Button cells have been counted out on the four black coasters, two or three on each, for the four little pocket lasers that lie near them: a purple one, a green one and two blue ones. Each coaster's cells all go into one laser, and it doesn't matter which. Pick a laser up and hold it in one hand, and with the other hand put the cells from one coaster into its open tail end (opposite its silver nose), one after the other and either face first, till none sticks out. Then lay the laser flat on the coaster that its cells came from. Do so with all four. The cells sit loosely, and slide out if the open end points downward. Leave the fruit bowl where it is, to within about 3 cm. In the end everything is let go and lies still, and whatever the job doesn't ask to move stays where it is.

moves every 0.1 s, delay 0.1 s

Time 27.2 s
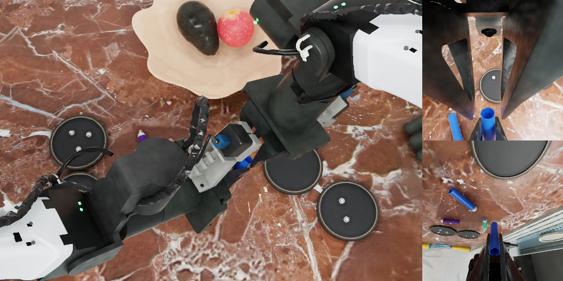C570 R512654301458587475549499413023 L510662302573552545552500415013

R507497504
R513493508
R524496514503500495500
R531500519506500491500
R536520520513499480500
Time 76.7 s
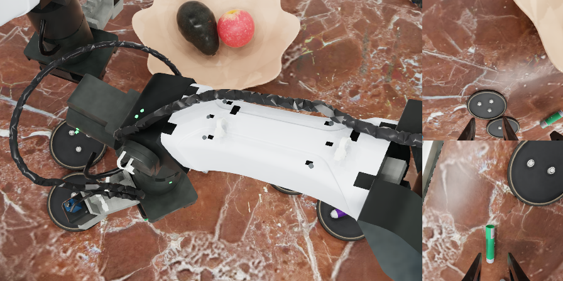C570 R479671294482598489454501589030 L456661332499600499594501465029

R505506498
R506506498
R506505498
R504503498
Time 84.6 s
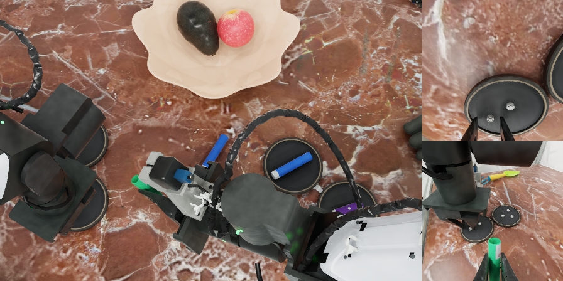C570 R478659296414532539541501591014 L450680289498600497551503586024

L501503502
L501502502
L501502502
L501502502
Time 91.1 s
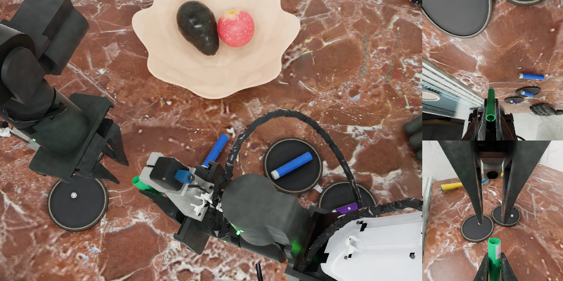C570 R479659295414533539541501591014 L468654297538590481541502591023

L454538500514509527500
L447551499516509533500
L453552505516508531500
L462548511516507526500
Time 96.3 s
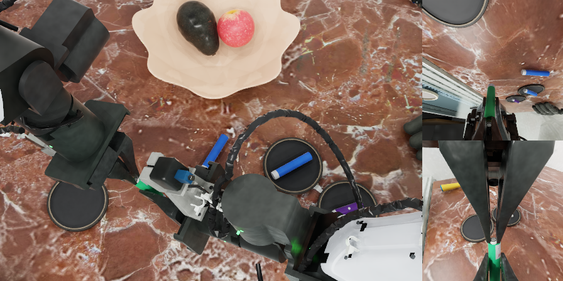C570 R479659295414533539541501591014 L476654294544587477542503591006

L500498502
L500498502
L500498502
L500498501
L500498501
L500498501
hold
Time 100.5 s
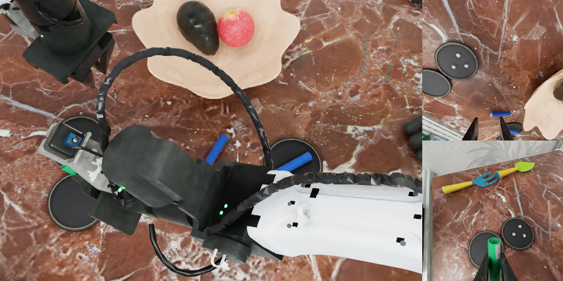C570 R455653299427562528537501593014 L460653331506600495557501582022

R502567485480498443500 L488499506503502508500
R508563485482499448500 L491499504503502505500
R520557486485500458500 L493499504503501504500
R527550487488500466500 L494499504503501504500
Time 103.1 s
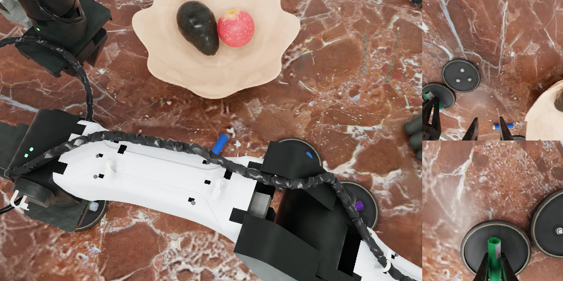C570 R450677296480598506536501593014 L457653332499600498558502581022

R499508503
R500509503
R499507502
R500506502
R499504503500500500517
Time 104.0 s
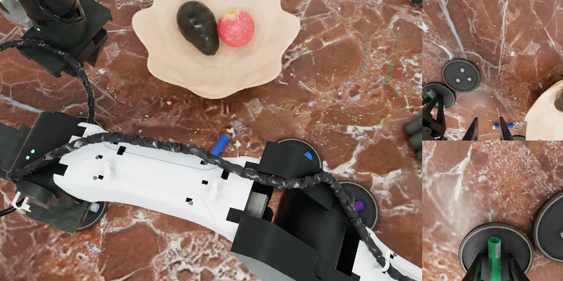C570 R450679296480598506536501593030 L457653332499600498558502581022

R500503501
R502493500
R503485499
R509468498500502500500
R515451496500504500500
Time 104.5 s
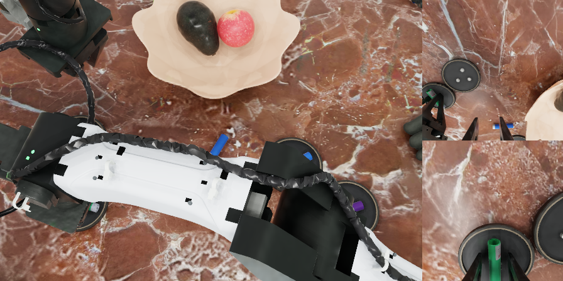C570 R450679296481598506536501593030 L457653332499600498558502581022

R526448496501515502500
R533445497503526504500
R541453498505537507500
R539463500507545509500
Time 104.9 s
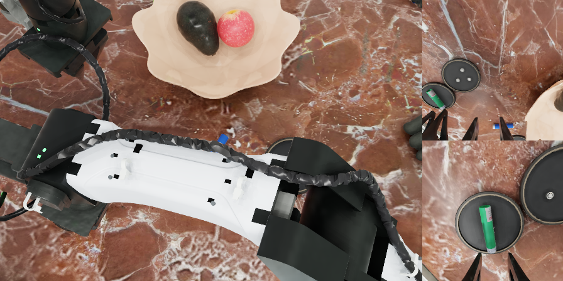C570 R462671294486599509553499585030 L457653332499600498558502581022

R539474500508550510500
R536479502508553510500
R535479509509554510500
R534478516510555510500
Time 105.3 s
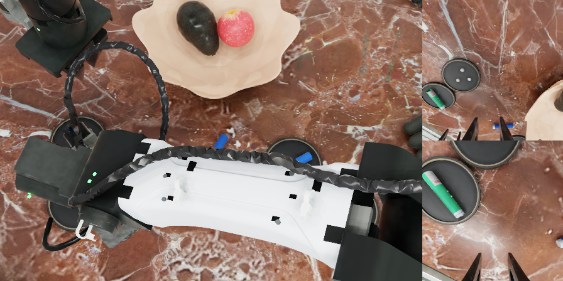C570 R478670292493598521585495552030 L457653332499600498558502581022

R535477525511555509500
R536479532511555507500
R539480540511556505500
R543481544511556502500
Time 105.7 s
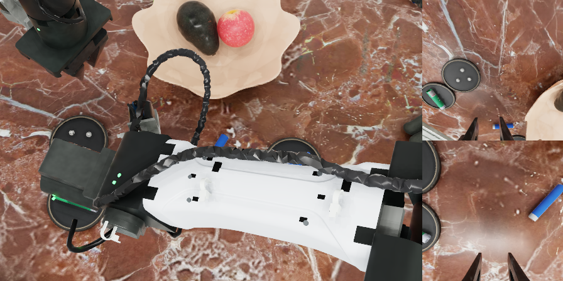C570 R488669299505595531600497495030 L457653332499600498558502581022

R542482544510554501500
R539483542510552500500
R534495534508543498500
R531505524506534496500
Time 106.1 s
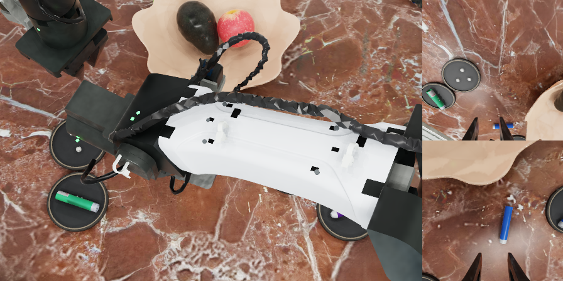C570 R497666311517593532588501452030 L457653332499600498558502581022

R522513512504521496500
R514516506503513497500
R508509502503506498500
R507504502503504497500
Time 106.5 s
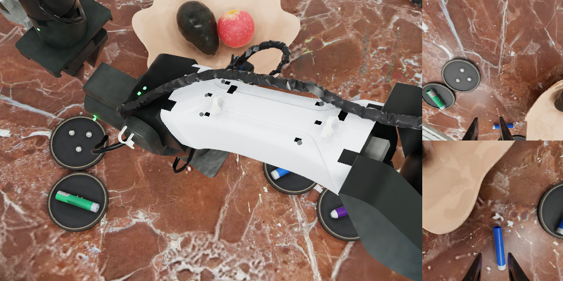C570 R501672314524592530578500437030 L457653332499600498558502581022

R507499502503502497500
R507496502503502497500
R507496502502501497500
R508496501502501497500
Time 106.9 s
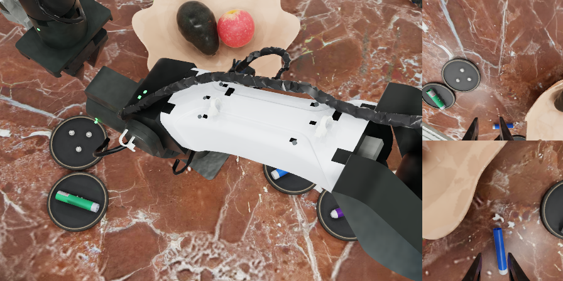C570 R501673314524592531577501436030 L457653332499600498558502581022

R507496500501501497500
R506497500501501497500
R505497500
R503497500
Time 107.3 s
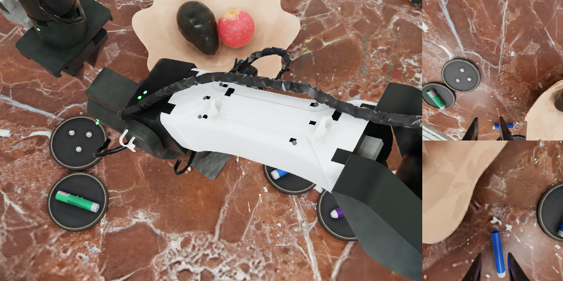C570 R502672314527591532577500436030 L457653332499600498558502581022

R501498499
R500498500
R499498500
R499498500
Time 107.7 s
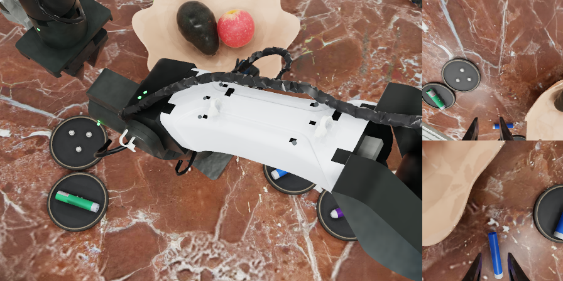C570 R503672314527591531577499436030 L457653332499600498558502581022

R498498500
R498498500
R498498500
R498498500
R498498500
R498498500
R498507499500492501500
R498516498500484501500
R498521497500484501500
R495519500501488502500
R490514502501492504500
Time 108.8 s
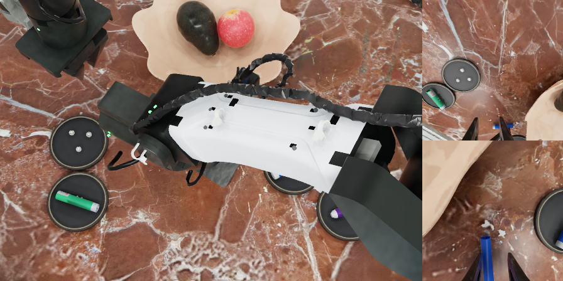C570 R504677313525591533583498444030 L457653332499600498558502581022

R493515501501495503500
R495511501500496502500
R496509500500497501500
R497507499
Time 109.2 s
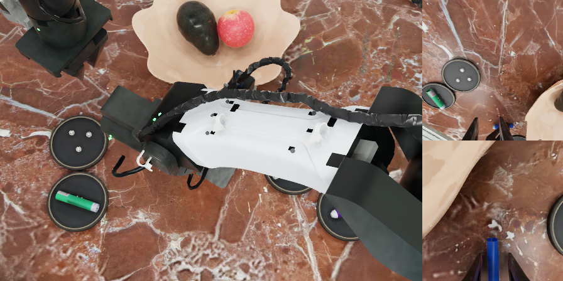C570 R503679314522591535584500446030 L457653332499600498558502581022

R498507499
R499507498
R499507498
R500507498499498499479
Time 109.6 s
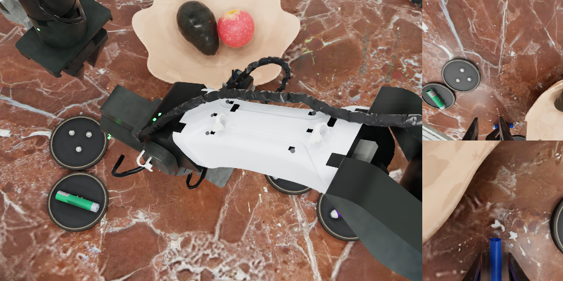C570 R503680314521591536584501446030 L457653332499600498558502581022

R500505498499499499479
R500504499499499499490
R501504499
R501504499
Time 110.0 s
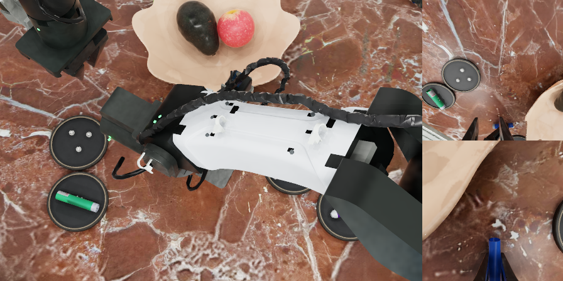C570 R502680314521591536585501448014 L457653332499600498558502581022

R501504499
R504497498499500498504 L498507496
R507490498499500497500 L495513492500498500500
R494470510509498502500 L489531481500496500500
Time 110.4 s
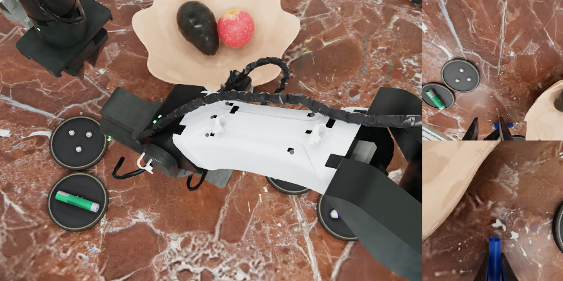C570 R503680314522591536585500448014 L457656331499600496558504582022

R481451523518496507500 L485542473501494500500
R470441521528487510500 L486543476503493499500
R462433517534480514500 L491540487507493498500
R464434505536473513500 L497530501508495498500
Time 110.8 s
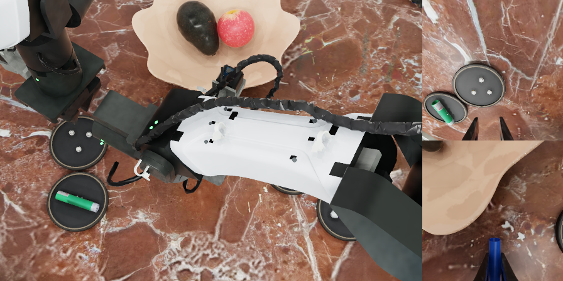C570 R498673316514585551591510459014 L451671321497600491554509584022

R466440498536469511500 L500522506508496498500
R463441496536467513500 L502509509507497498500
R457438494536465517500 L501505505505498499500
R451429493536461523500 L499502500
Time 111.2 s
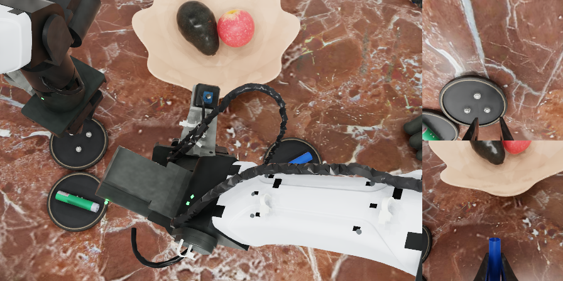C570 R492667310488569572598518499014 L452675323499600497552503585022

R446420491537457527500 L498502497
R447419491538454528500 L498502496
R446420488538451528500 L498501496
R450427488538451525500 L498500496
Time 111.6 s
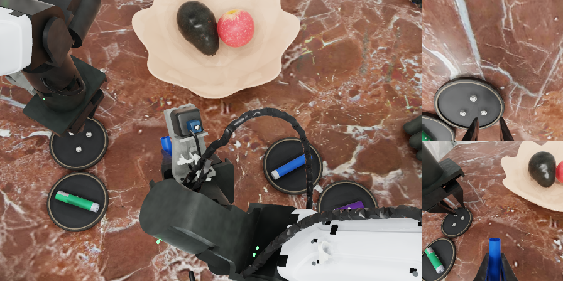C570 R482660305444543570582522552014 L452677322499600497552503586022

R455432489539452524500 L499498498
R463451499535461518500 L499497500
R472470505532468512500 L499497501
R480475509525478510500 L499498501
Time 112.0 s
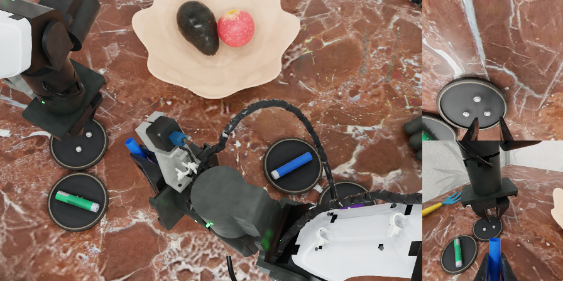C570 R475660308420527554558509581014 L452676322499600498551502586022

R485473511520486510500
R486463506515491512500
R486457504512493513500
R487456503509495514500
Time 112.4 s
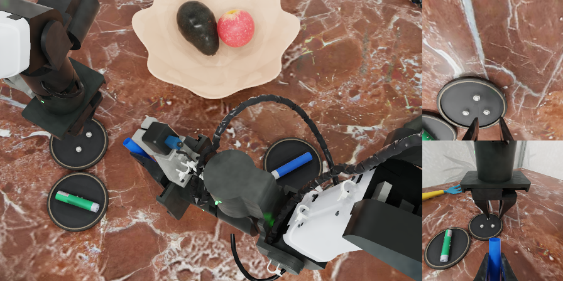C570 R474663309417525549551501586014 L452676322499600498551502586022

R488457504508497514500
R489459505507498514500
R490460506506498513500
R492464505505498512500
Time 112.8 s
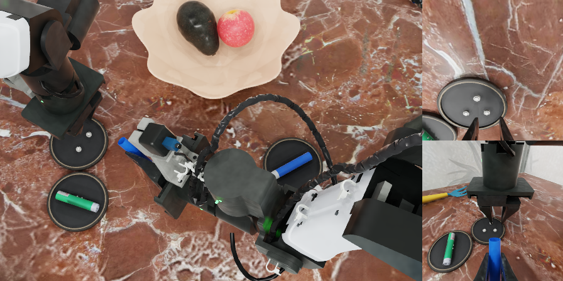C570 R472659310415520549550501587014 L451676322499600498551502586022

R495472503504499509500
R497479501503499507500
R498484500502500505500
R499488500501500503500
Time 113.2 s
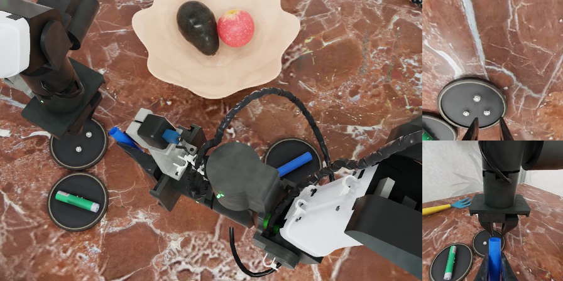C570 R471654311413514548549501587014 L451676322499600498551502586022

R500494500
hold
R500503500
R500504500
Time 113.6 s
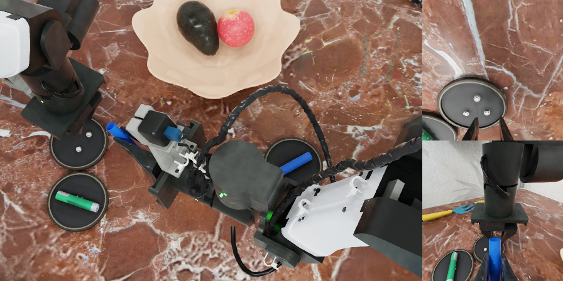C570 R471652311413511548549501587014 L451676322499600498551502586022

R501504500
R501504500
R501504500
R501504500
R501504500
R500504500
R500504500
R500503500
R500503500
hold
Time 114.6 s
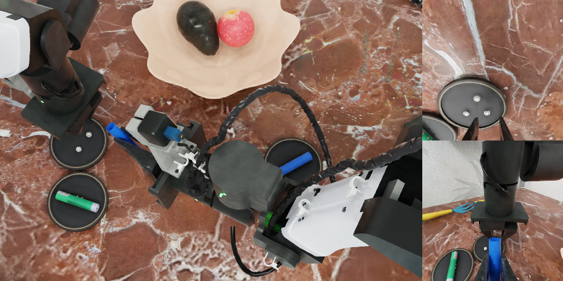C570 R471652311413512548549501587014 L451676322499600498551502586022

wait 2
L503503497
L507506494
L507508495
L506508498
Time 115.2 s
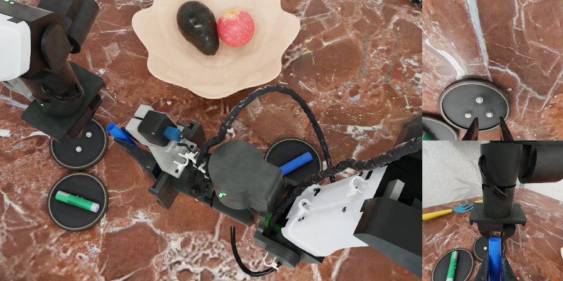C570 R471652311413512548549501587014 L451678320499600497551503586022

L505506501
L504506501
L504506500
L503507499
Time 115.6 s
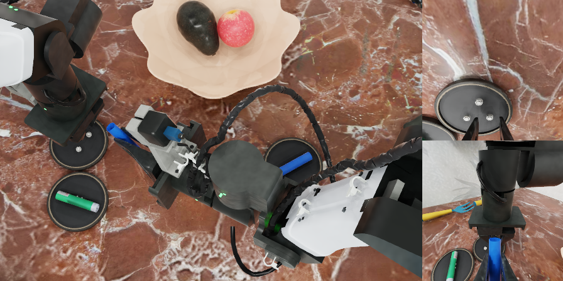C570 R471652311413512548549501587014 L452679321499600499551501586022

L503507499
L503506498
L503505499
L503505498
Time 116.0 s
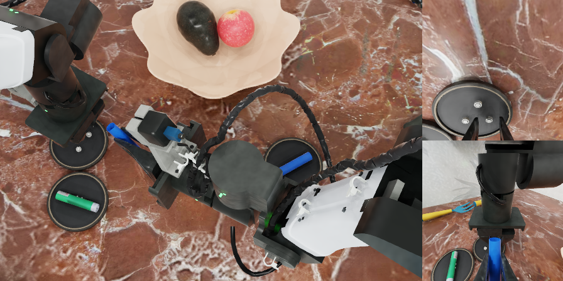C570 R471652311413512548549501587014 L452679321499600499551501586022

L503504498
L503505498
L502504498
L501504498
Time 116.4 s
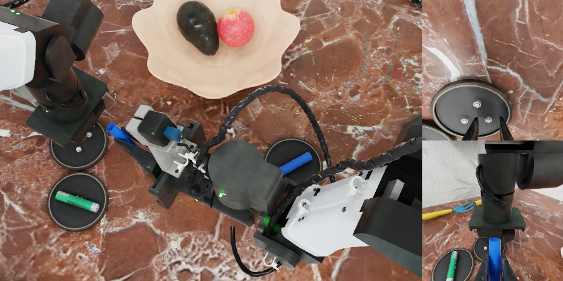C570 R471652311413512548549501587014 L452680321500600500551501586022

L500504498
L500503499
hold
hold
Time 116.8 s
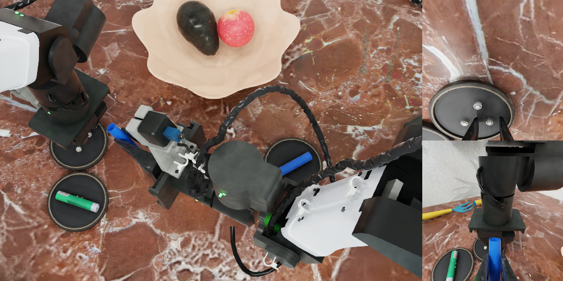C570 R471653311413513548549501587014 L452681320499600498551502586022

hold
hold
L500500500500500500484
L501502501500500500484
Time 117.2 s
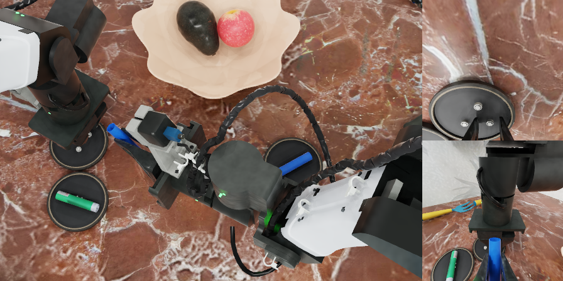C570 R471653311413513548549501587014 L452681320499600498551502586010

L500502501500500500493
hold
L500495500
L500487500
L500466500
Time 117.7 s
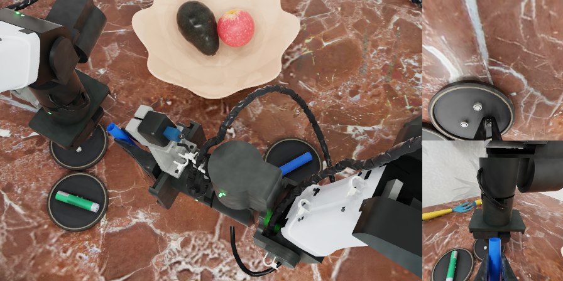C570 R471653311413513548549501587014 L452680320499600497551503586006

L501444501
L503423501500500497500
L503414496499500494500
L509422483490499484500
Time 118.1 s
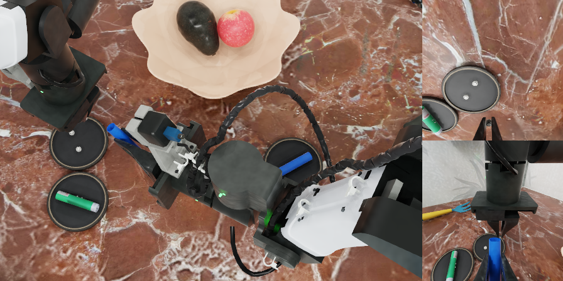C570 R471653311413513548549501587014 L455660324502600501551498586006

L516433471481500475500
L521447465477500469500
L526455463476501466500
L531475464479502470500
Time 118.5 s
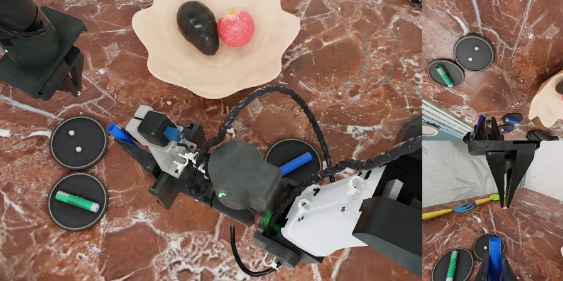C570 R471653311413513548549501587014 L458645319523596487549500587006

L533490469483501476500
L529501476489501483500
L524507481493500489500
L518503490497500492500
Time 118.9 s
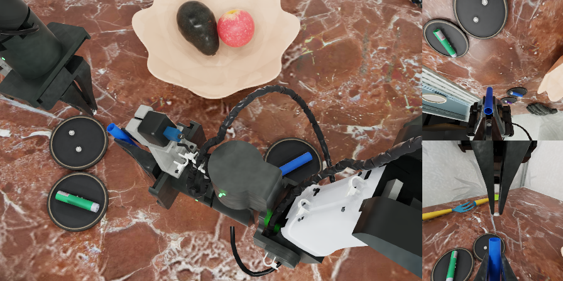C570 R471653311413513548549501587014 L465646311537589473550505586006

L512497497500499494500
L508493500500498494500
L506493498500498495500
L505493497499499495500
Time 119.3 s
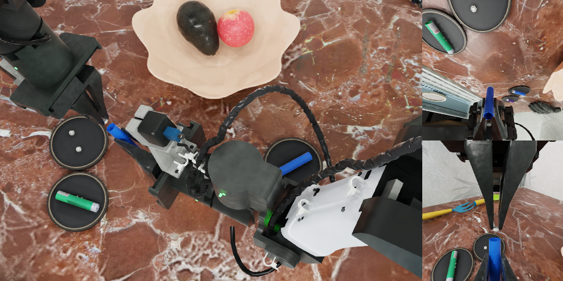C570 R471653311413513548549501587014 L467647311539588474550504586006

L505493497499499495500
L504494497500499496500
L503495497
L501496498
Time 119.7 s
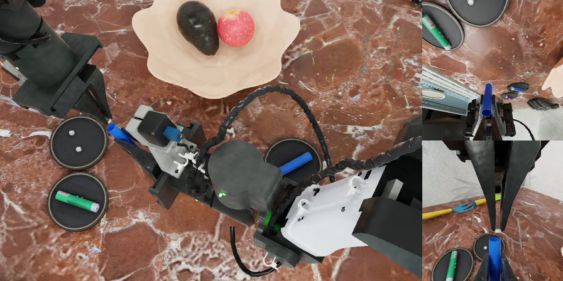C570 R471653311413513548549501587014 L468646311542587473550503587006

L500496499
hold
hold
hold
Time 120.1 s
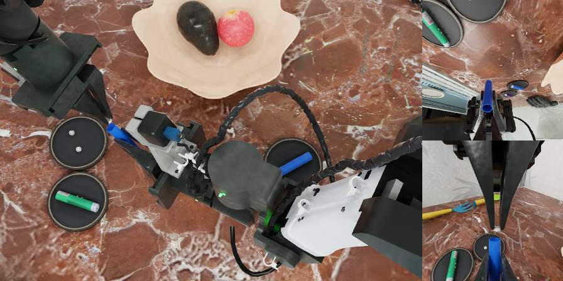C570 R471653311413513548549501587014 L468645311543587474550501587006

hold
L499504498
L499507497
L500507497
L501506500
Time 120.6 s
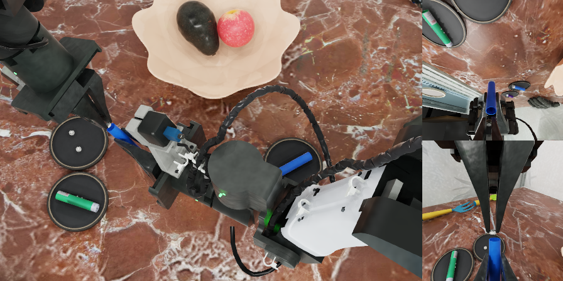C570 R471653311413513548549501587014 L468646309542586473550503587006

L502503503
L501502503
L501501503
L501501503
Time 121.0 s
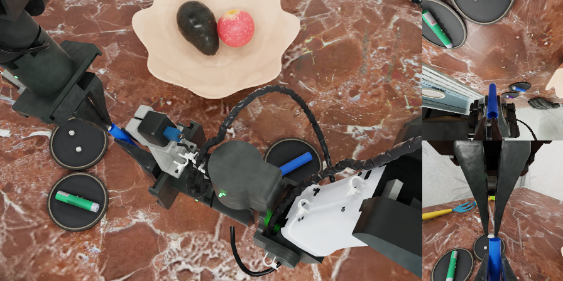C570 R471653311413513548549501587014 L468647309543586473549503587006

L501501502
L501501502
L501501502
hold
hold
